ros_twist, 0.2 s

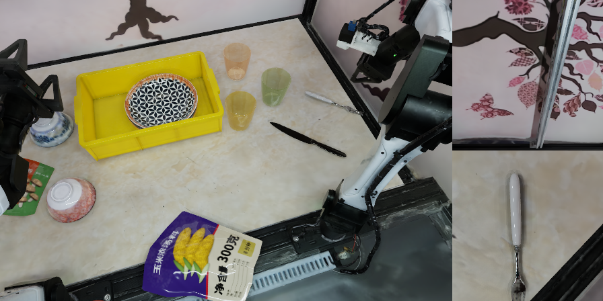R 317 -497 156, 37 16 -91, 69 -71 15, 46. L 403 213 296, 93 -36 8, -6 6 100, 91. Camera -112 -12 711, 48 -15 -87, -29 -96 0

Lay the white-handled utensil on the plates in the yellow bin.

right_twist: {linear: {x: 0.002, y: 0.001, z: -0.001}, angular: {x: 0.00, y: 0.00, z: 0.00}}
right_gripper: {position: 0.046}
left_twist: {linear: {x: -0.002, y: 0.001, z: 0.000}, angular: {x: -0.01, y: 0.01, z: -0.01}}
left_gripper: {position: 0.092}
